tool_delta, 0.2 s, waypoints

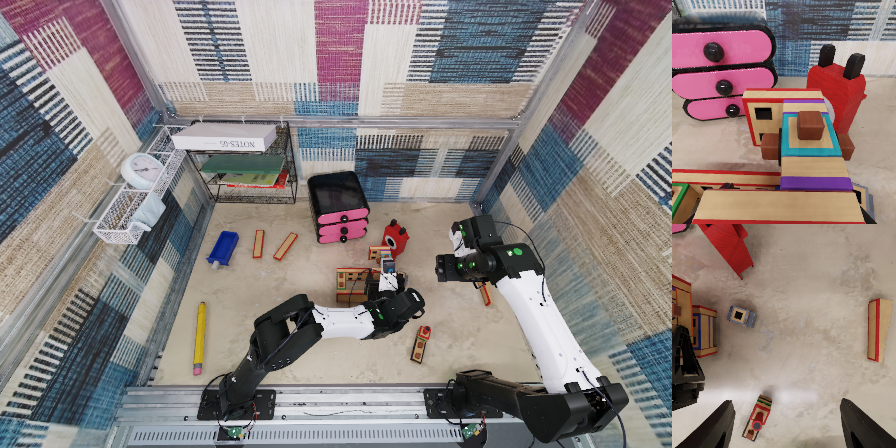R 319 679 386, 0 91 42, 100 0 1, 75. L 146 783 435, -2 28 96, 100 0 2, 63. Camera 911, 1 78 63, 100 -1 0

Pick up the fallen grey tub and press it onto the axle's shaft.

R500500500500500501499 L487499500502500503459
